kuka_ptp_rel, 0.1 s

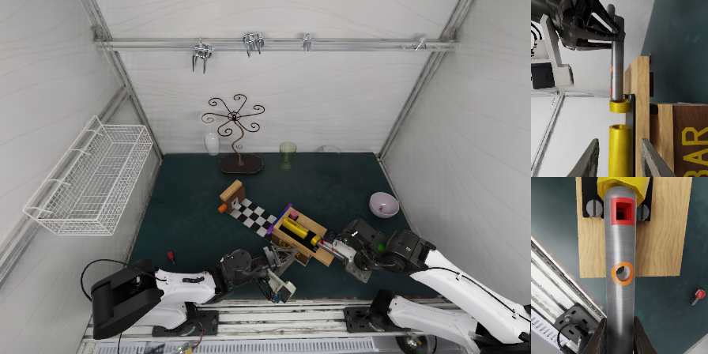R joints 49 52 57 -79 9 -8, 129 -203 175, 29 9 -95, 79 -59 18, 22. L joints -62 73 16 53 6 86, 149 -30 174, 36 -93 -9, -10 6 -99, 37. Camera -135 66 887, 64 -2 -76, -2 -100 1

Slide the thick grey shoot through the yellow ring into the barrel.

R: PTP_REL {A1 0.48, A2 -0.02, A3 -0.06, A4 -0.03, A5 0.23, A6 1.05}
R: GRIP(0.0)
L: GRIP(37.2)
